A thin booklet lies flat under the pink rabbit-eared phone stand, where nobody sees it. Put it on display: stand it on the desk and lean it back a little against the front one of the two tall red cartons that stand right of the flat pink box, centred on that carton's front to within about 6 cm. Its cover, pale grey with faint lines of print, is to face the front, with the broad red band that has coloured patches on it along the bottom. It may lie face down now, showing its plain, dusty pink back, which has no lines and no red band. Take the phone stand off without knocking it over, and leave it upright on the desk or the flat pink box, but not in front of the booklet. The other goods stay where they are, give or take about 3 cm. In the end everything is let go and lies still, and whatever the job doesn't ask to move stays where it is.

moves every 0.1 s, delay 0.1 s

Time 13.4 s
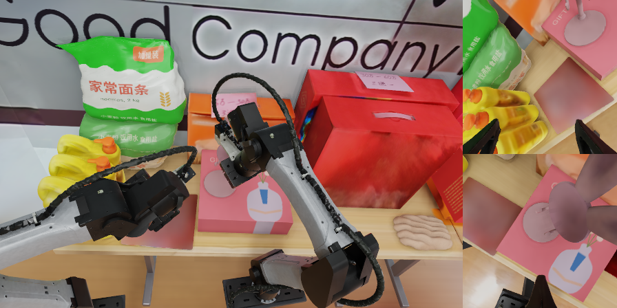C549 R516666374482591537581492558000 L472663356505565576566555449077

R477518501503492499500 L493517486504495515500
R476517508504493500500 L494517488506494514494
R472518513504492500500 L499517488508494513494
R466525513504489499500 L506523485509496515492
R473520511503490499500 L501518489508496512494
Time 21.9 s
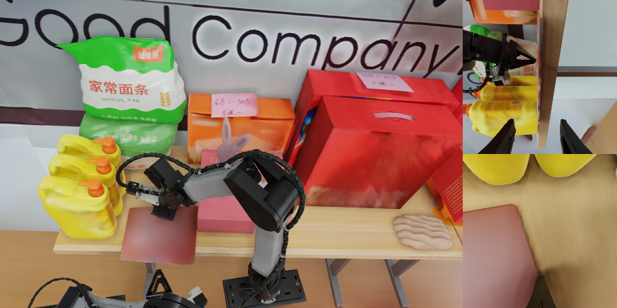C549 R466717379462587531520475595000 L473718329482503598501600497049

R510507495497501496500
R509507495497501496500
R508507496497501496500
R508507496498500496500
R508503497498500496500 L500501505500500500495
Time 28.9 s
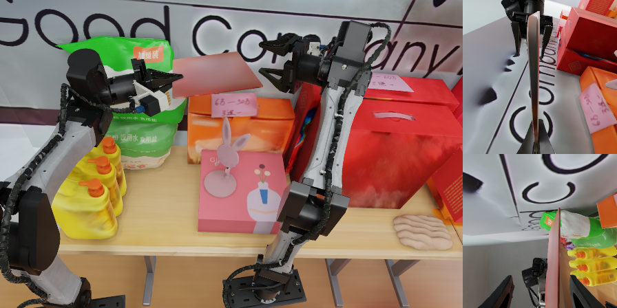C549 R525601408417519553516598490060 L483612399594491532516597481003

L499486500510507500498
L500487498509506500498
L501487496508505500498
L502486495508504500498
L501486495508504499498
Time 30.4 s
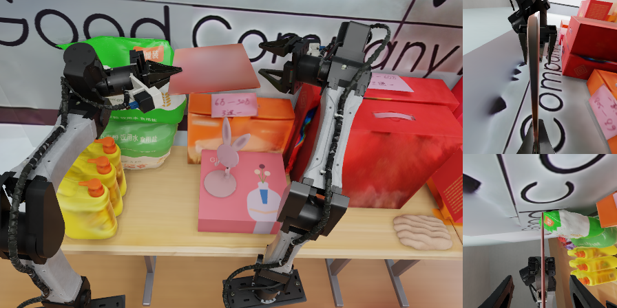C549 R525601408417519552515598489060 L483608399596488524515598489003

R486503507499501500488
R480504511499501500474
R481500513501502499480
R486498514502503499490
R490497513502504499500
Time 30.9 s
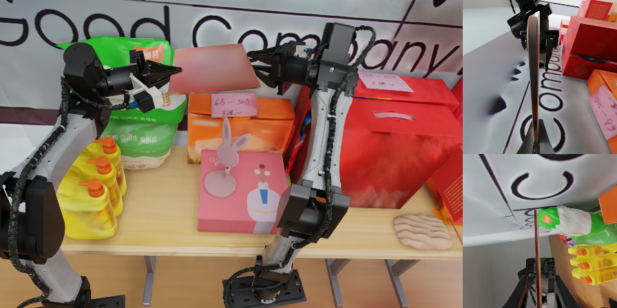C549 R518604410416521550515598485030 L483608399596488524515598489003

R492497512502504499500
R493497510503503500500
R496496507503503500500
R496496507503503500500
R495495507503502499500
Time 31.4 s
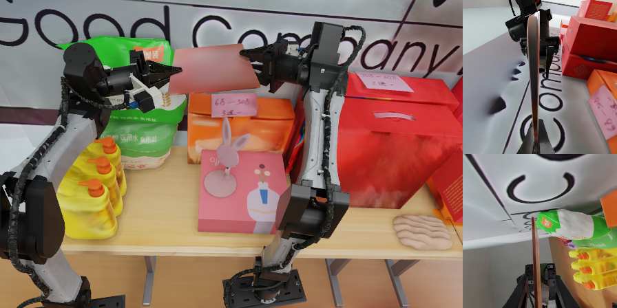C549 R515606413417521551515598484030 L483608399596488524515598489003

R493496507503502499500
R495496507503502499500
R498496507503502500500
R500496506503502500500
R500497505502502500471
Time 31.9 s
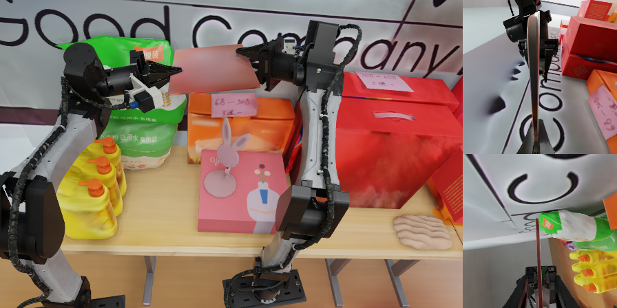C549 R513605414417521552515598484030 L483608399596488524515598489003

R500496504502501500471
R500496503502501500490
R500497503
R500497502
R500498502
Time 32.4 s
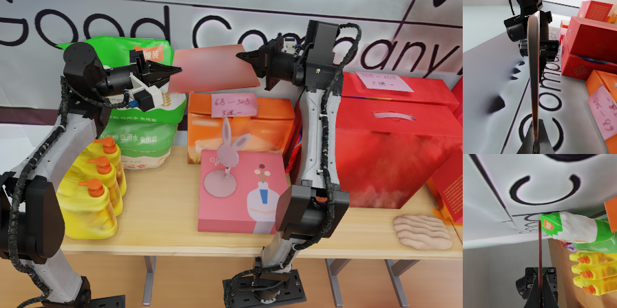C549 R513605414417520552516598486003 L483608400596488524516598487003

R500498502
R500498501
R500498501
hold
hold
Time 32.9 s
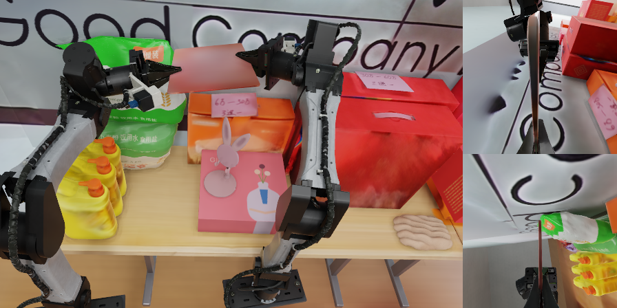C549 R513605414417520552516598487003 L482608400596488525516598488003

hold
L501502500
hold
L501502500
L501502500
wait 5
L500502500500500500514
L500502500500500500507
L501503499
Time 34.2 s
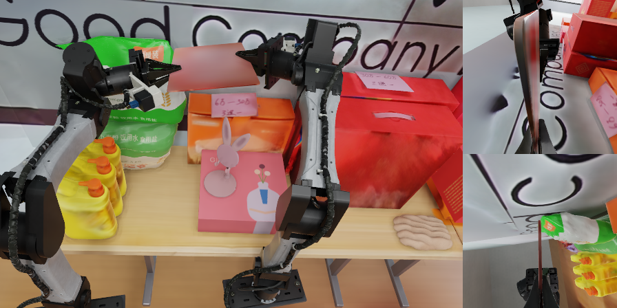C549 R513604415418520553514598485003 L482607400596487526516598491009

R500501499503498498498 L501504498496502500500
R499500499504498498498 L501505498495502500500
R499500499504498498498 L501505498495502500500
R499500499504498498498 L501504498496502500500
R499500499503498499498 L498503497496502500518
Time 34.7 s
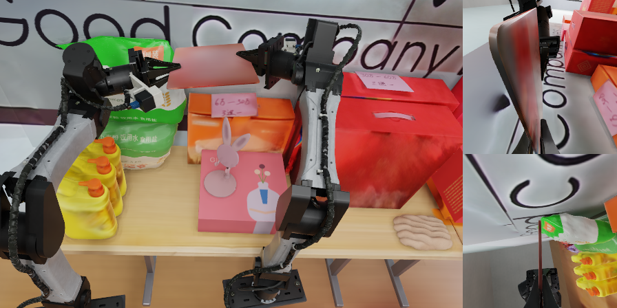C549 R513605415418521554514598484003 L482607401595486527516598493009

R499500499502498499498 L494502496497502500518
R505498497501501499498 L480501493499501500526
R511497495500503498498 L466498490501499499517
R510497495500503498498 L467495491503498499509
R521494490499508496498 L474489488505499499508
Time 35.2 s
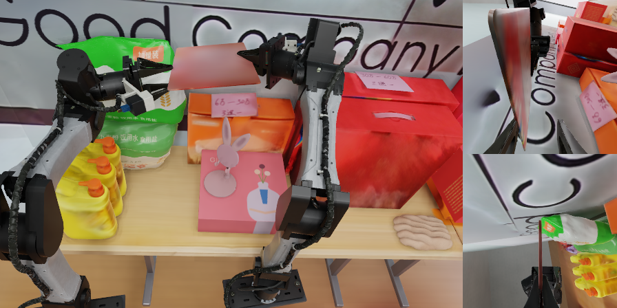C549 R514604415419521555515598486003 L477613400596490525515598484042

R529492485499512493498 L482484486507500499507
R531494484498513493498 L484482487508499499500
R533495479499515491498 L488482489508499499500
R533499474499516490498 L493481491508498499500
R532500474499516490498 L496482492507498499500
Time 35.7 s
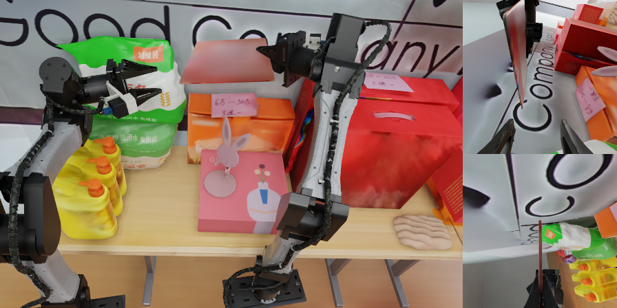C549 R525598410429524566518597485003 L470614398597489523515597483049

R532501470500517489498 L496484494506497499500
R532503468500518488498 L496484495506497499500
R528506473499516489498 L496484495506497499500
R528511472498516488498 L496485496506497499500
R529516470497517486498 L497489499504498499500
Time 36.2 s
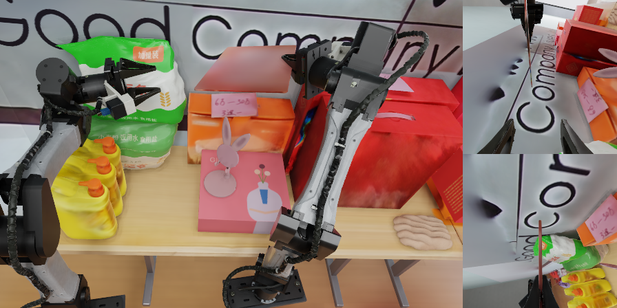C549 R537595399447528580526595484003 L470612396597489523515598486049

R525518475496515488498 L498493501502498499500
R524524473494515488498 L499495503
R525531473492516488498 L499496503
R525533478491515490498 L500496502
R523537477490514489498 L500498502
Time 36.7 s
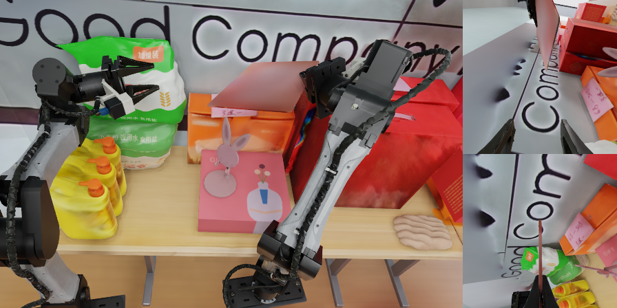C549 R546598388469534589535591477003 L469610396596488524515598489049

R523539476489514489498
R523541477488514489498
R522543477487513490498
R521546477486512490498
R522549476484512490498
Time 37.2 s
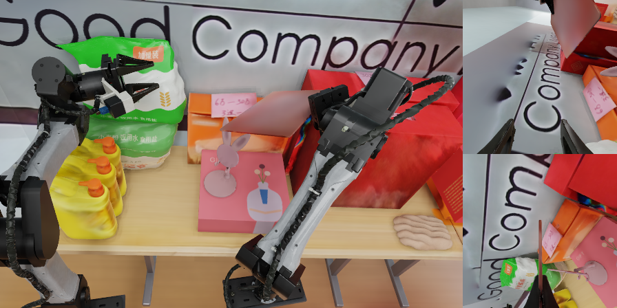C549 R553608380489544589539584463003 L469610396596487525516598489049

R520551476483511491498
R520551476483510491498
R520553475482510492498
R515541481485507494498
R514540481485506494498
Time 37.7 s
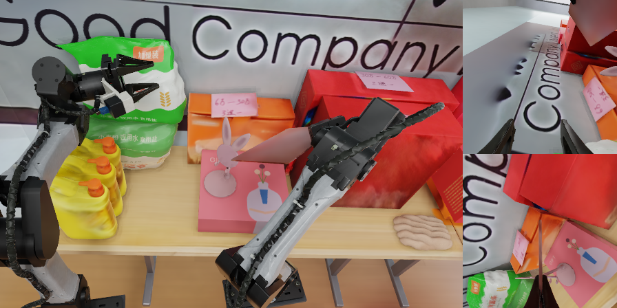C549 R559623371506557582540573445003 L469610396596487525516598489049

R517543482484506494498
R520551478482508494498
R516540481485506495498
R519537483485506495498
R523538484484506494498
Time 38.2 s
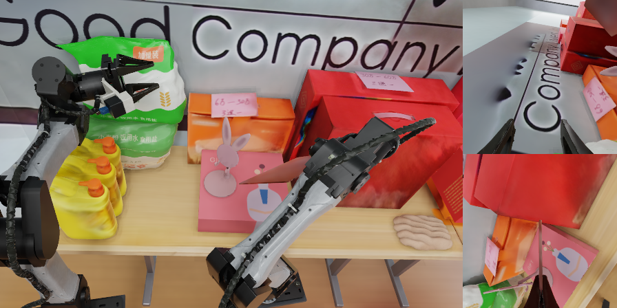C549 R565636366516568572538563432003 L469610396596487525516598489049

R528545482482508494498
R522534485486506494498
R528528488487507493498
R534525491488507492498
R542529491486509492498
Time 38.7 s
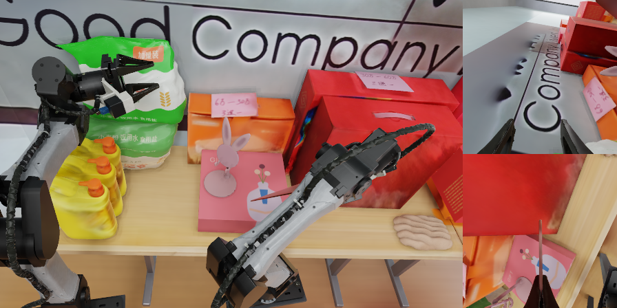C549 R573647362525576559534550421003 L469610396596487525516598489049

R534526493488507495498
R536522496489507494498
R539518497490508493498
R545520499489510493498
R537517497490509494498
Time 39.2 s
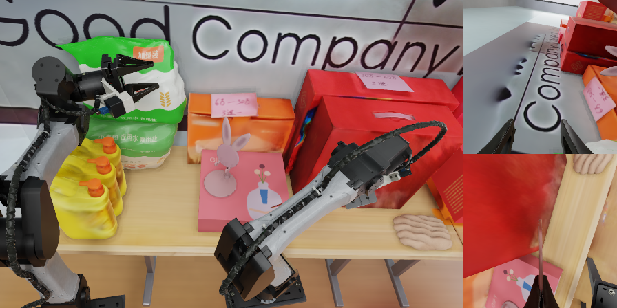C549 R587653362534580549529540413003 L469610396596487525516598489049

R537517498491509494498
R539517498492510494498
R545519500492512494498
R536518499492511495498
R536520499492511495498
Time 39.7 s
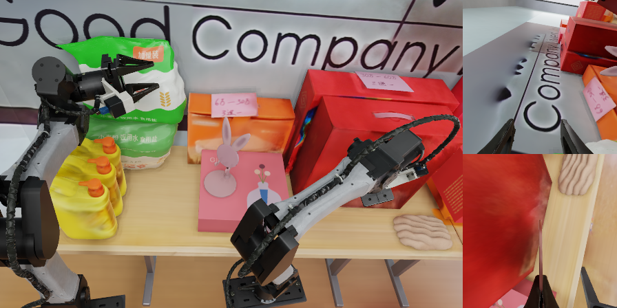C549 R602658365543581539523532408003 L469610396596487525516598489049

R537521499492511495498
R542525501491512495498
R533523499492510497498
R528523498492510497498
R524521497492509496498
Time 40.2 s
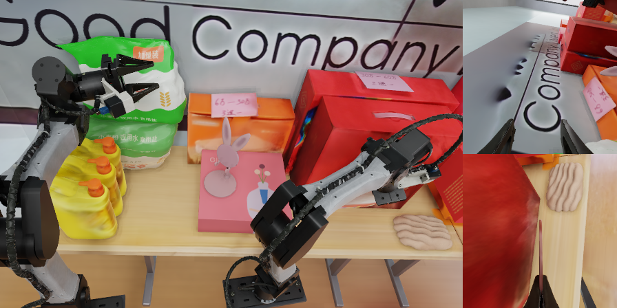C549 R616664368550581530514526404003 L469610396596487525516598489049

R523524497492509497498
R519525497492508498498
R515522497492507498498
R511517496493506498498
R509516495493505499498
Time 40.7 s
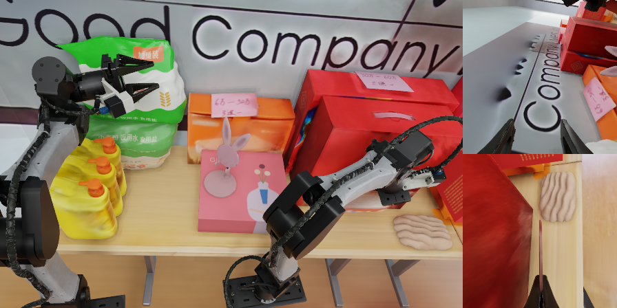C549 R624669369555581522507522403003 L469610396596487525516598489049

R507516494493504500498
R506517494493504500498
R506516494494504500498
R505516494494504500498
R503515494494504500498
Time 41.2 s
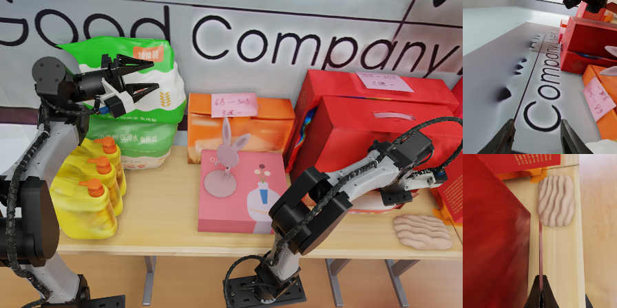C549 R627672370557580520505520402003 L469610396596487525516598489049

R501515493493503501498
R499513492494503501498
R498513492494502501498
R498512492494502501498
R497512492494502501498
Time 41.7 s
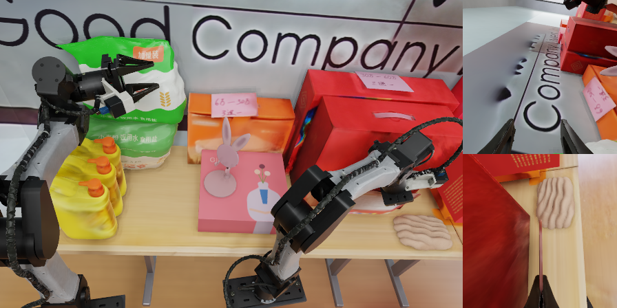C549 R628673370557580518504520402003 L469610396596487525516598489049

R497510493495502501498
R498507495496501501498
R499504497
R499503498
R498502499
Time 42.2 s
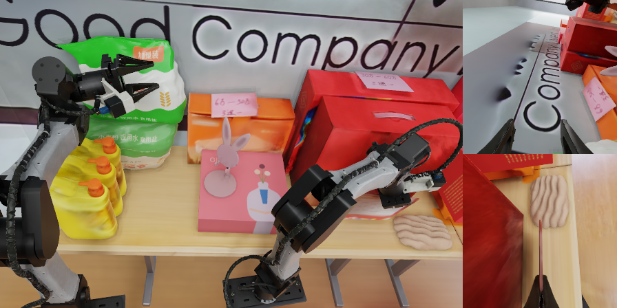C549 R628675368558581514502515401003 L469610396596487525516598489049

R498501499
R498501500
hold
hold
hold
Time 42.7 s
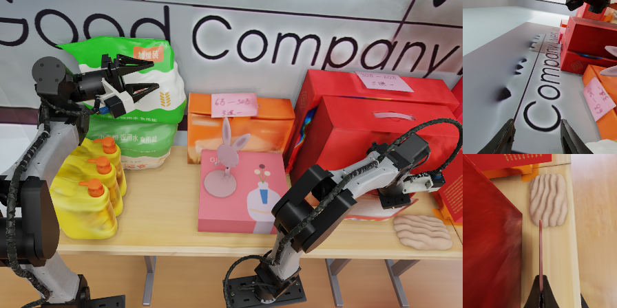C549 R628675368557581513502514401003 L469610396596487525516598489049

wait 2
R500504505
R501509509498500500498
R501516512
R503519513497501499498
R505514508
R506507504500502497498
